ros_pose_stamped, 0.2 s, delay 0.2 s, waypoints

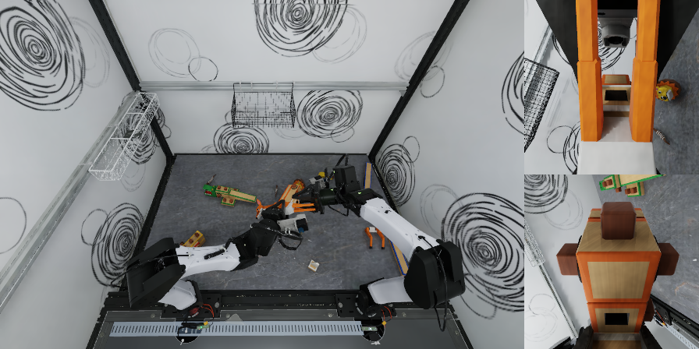R 297 -66 228, 15 90 -40, -31 -34 -89, 31. L 277 -19 217, 88 -45 -13, -30 -34 -89, 32. Camera -126 65 886, 64 -1 -77, 0 -100 1
right_pose: {position: {x: 0.2974, y: -0.0665, z: 0.2283}, orientation: {x: -0.819, y: 0.171, z: 0.025, w: 0.547}}
right_gripper: {position: 0.0308}
left_pose: {position: {x: 0.2771, y: -0.0191, z: 0.2168}, orientation: {x: -0.527, y: 0.534, z: -0.628, w: 0.206}}
left_gripper: {position: 0.0318}

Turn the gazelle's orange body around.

right_pose: {position: {x: 0.2974, y: -0.0665, z: 0.2283}, orientation: {x: -0.818, y: 0.174, z: 0.030, w: 0.547}}
right_gripper: {position: 0.0645}
left_pose: {position: {x: 0.2761, y: -0.0200, z: 0.2168}, orientation: {x: -0.525, y: 0.535, z: -0.630, w: 0.205}}
left_gripper: {position: 0.0179}
